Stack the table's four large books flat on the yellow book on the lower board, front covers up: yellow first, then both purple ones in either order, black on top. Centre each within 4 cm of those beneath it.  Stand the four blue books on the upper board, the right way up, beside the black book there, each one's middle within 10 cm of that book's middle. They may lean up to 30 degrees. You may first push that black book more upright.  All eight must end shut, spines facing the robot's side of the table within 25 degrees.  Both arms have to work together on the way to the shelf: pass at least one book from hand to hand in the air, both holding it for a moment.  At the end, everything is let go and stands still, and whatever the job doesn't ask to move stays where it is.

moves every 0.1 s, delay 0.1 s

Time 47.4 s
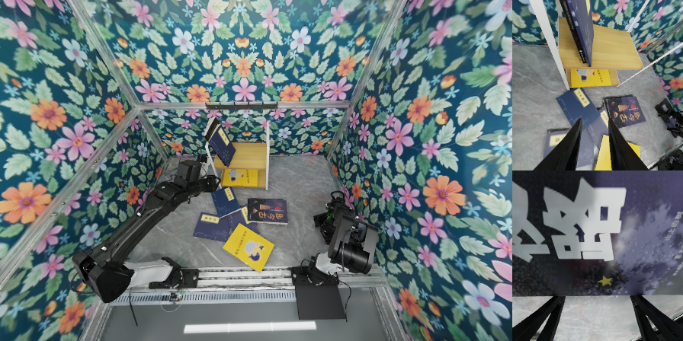C551 R586723326495600497528499404089 L457656362537565566593469478037

R517497508502500495500 L503525468486510487500
R517497508502501495500 L502523470487510487500
R518497509501501495500 L503524469487510486505
R518497509501501495500 L503524468487511486505
R518497508501501496500 L503521470489510486500
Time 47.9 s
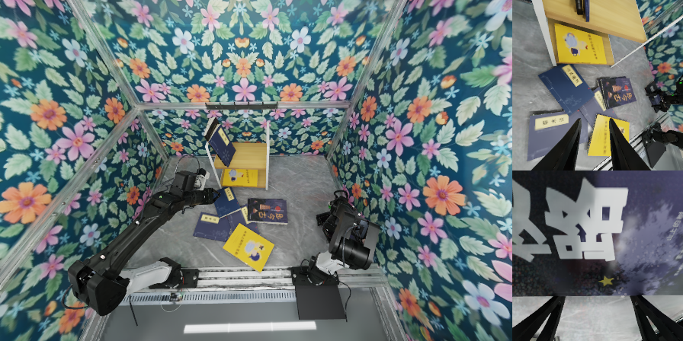C551 R588723327495600498525499403089 L457667352550570551586455477039

R518497507501501496500 L504520470489510486500
R519497508501502495500 L505520469489511485500
R517497507501501495500 L505518471490511486500
R518497508501502495500 L505520470489511486506
R519497508501503496500 L505520469489512485506
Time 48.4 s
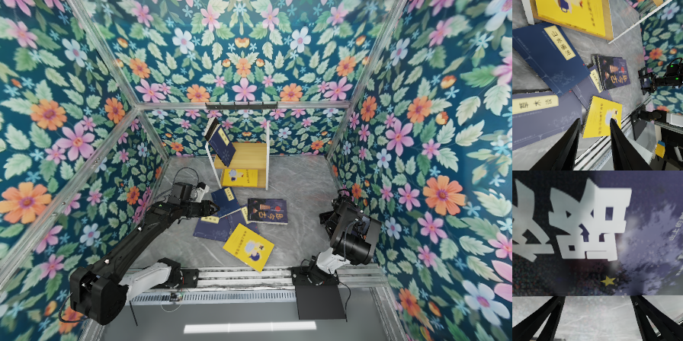C551 R593723330495600498521499402089 L456681340564570531576438481043

R519497508501503496500 L504518471491512486500
R519497507501503496500 L504519470491512485500
R519497507501503496500 L505519469491513484500
R518498507501503496500 L504518470491512485500
R519497507501504496500 L504520469490512485505
